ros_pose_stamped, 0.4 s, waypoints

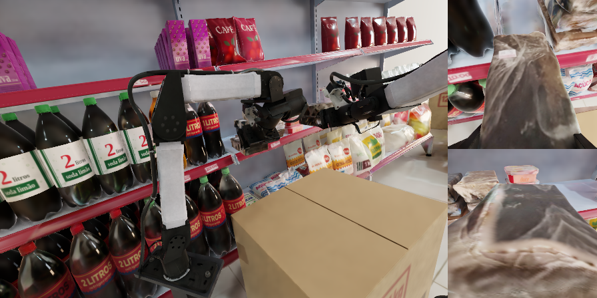R 495 -88 658, 79 53 -30, 56 -83 -1, 70. L 328 146 636, 58 49 -65, 64 -77 -1, 75. Camera -252 -8 827, 87 40 -30, 36 -92 -18
right_pose: {position: {x: 0.4953, y: -0.0879, z: 0.6576}, orientation: {x: -0.773, y: -0.232, z: -0.564, w: 0.174}}
right_gripper: {position: 0.0699}
left_pose: {position: {x: 0.3281, y: 0.1462, z: 0.6360}, orientation: {x: -0.855, y: -0.306, z: -0.393, w: 0.144}}
left_gripper: {position: 0.0752}

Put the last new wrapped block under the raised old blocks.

right_gripper: {position: 0.0297}
left_pose: {position: {x: 0.4037, y: 0.2085, z: 0.6291}, orientation: {x: -0.834, y: -0.361, z: -0.380, w: 0.172}}
left_gripper: {position: 0.0334}
